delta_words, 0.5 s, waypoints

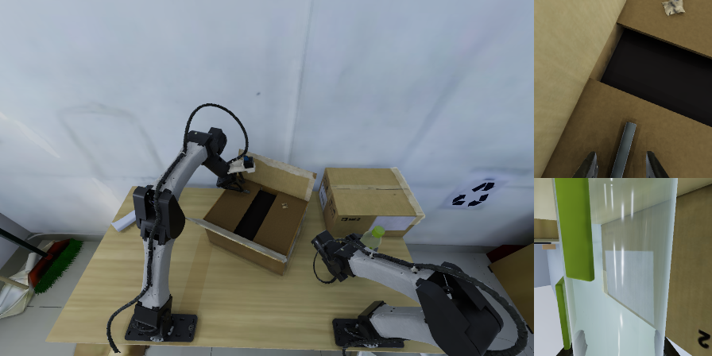R 363 692 342, 79 27 54, -56 -1 83, 53. L -80 619 529, 61 79 -3, -3 -1 -100, 39. Camera 810, 2 74 68, 100 -2 0

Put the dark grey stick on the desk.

R right 5 up 3 near 5 tipaway 1 tipright 2 close 15 L right 1 down 19 tipaway 0 open 1
